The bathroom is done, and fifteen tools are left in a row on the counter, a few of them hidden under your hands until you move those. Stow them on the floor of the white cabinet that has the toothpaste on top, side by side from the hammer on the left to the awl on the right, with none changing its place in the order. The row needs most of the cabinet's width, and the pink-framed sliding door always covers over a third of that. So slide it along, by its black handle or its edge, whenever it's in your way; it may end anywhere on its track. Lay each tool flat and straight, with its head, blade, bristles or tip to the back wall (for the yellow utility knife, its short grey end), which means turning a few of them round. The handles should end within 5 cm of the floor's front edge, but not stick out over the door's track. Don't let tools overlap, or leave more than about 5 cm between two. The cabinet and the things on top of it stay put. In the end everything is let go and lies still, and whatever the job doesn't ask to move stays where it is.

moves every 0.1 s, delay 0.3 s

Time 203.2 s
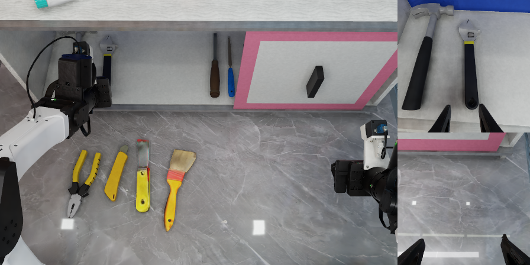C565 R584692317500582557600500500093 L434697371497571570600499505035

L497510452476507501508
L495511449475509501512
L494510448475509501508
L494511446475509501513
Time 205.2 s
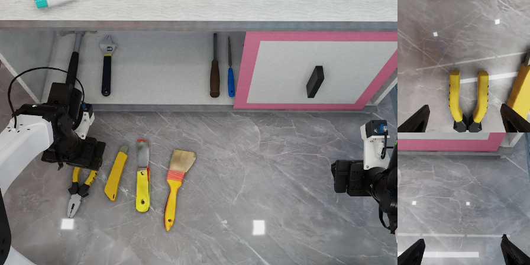C565 R584692317500582557600500500093 L427712329498600506598503482086

L501517486494501499500
L501515486494500499500
L501512486494500499500
L501509485494500499500
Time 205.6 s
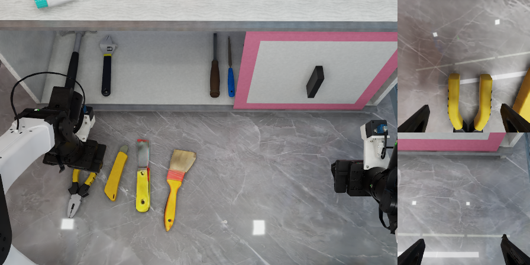C565 R584692317500582557600500500093 L427715328498600506598503482086

L501507484494500499500
L501507484494500499500
L501507484494500499500
L501506485495500499500
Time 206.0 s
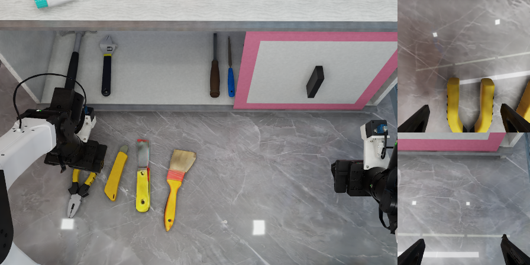C565 R584692317500582557600500500093 L427717329498600506598503482086

L501504489496500499500
L501502493497500499500
L501500497
hold
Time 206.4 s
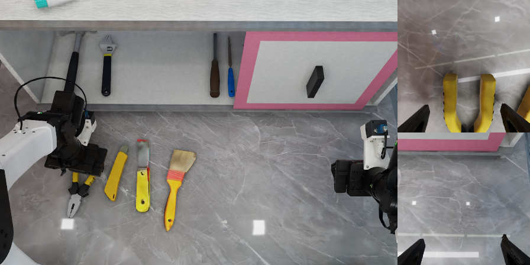C565 R584692317500582557600500500093 L427718326499600503598502482086

hold
hold
hold
hold
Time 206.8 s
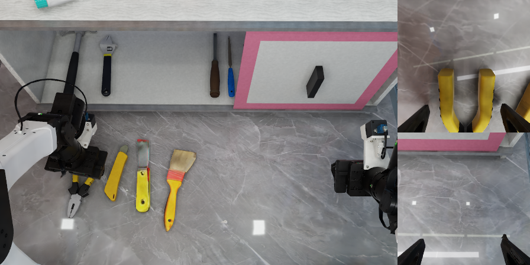C565 R584692317500582557600500500093 L427719325499600501598501482086

L499500501500500500460
L500500501500500500460
L500500501500500500471
L499500501501500501483
L499499501501500501483
